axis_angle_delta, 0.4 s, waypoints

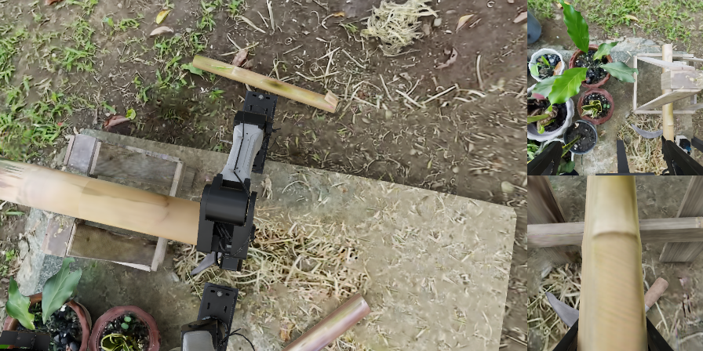R 100 14 346, 63 4 -78, -1 -100 -6, 49. L 277 288 805, 47 -1 -88, -1 -100 0, 95. Camera -75 3 1472, 3 -15 -99, -98 -20 0

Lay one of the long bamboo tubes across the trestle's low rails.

right position: 0.7 0.7 0.7; rotation: 0.60 -0.80 0.00 4.1; gripper: 0.7
left position: 0.0 0.0 0.0; gripper: 9.5
